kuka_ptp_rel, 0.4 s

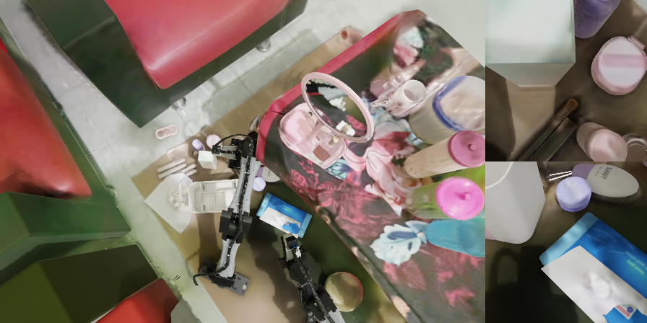R joints 59 77 46 -4 11 14, 229 95 169, 57 59 -57, 68 -73 -8, 0. L joints 11 135 132 -84 -32 -98, 440 409 146, -6 53 -84, 94 31 13, 71. Camera 214 249 1222, 20 9 -97, 42 -91 0

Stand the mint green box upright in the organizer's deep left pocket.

R: PTP_REL {A1 -2.25, A2 -16.98, A3 -1.91, A4 -16.42, A5 16.50, A6 9.11}
R: GRIP(0.2)
L: PTP_REL {A1 -0.36, A2 0.05, A3 0.60, A4 -1.06, A5 -4.64, A6 -0.48}
L: GRIP(71.5)
